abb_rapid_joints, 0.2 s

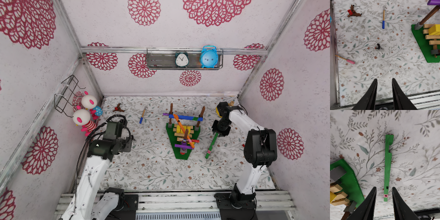R joints 4 113 86 -64 -3 35, 362 -275 69, -1 4 -100, -51 -86 -3, 33. L joints -9 60 61 -62 1 -2, 244 268 205, 49 -8 -87, -15 -99 1, 32. Camera -93 83 909, 62 -3 -79, -2 -100 2
T_ROB_R: MoveAbsJ [3.6,113.0,86.2,-64.3,-3.4,35.0], vmax, fine, tool0;
T_ROB_R: g_MoveTo 33.1;
T_ROB_L: MoveAbsJ [-9.0,59.7,60.7,-61.9,0.7,-2.2], vmax, fine, tool0;
T_ROB_L: g_MoveTo 31.8;

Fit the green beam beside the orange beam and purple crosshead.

T_ROB_R: MoveAbsJ [3.6,113.0,86.0,-63.6,-0.5,36.3], vmax, fine, tool0;
T_ROB_R: g_MoveTo 34.1;
T_ROB_L: MoveAbsJ [-8.8,60.2,61.6,-62.0,0.1,-1.6], vmax, fine, tool0;
T_ROB_L: g_MoveTo 31.9;
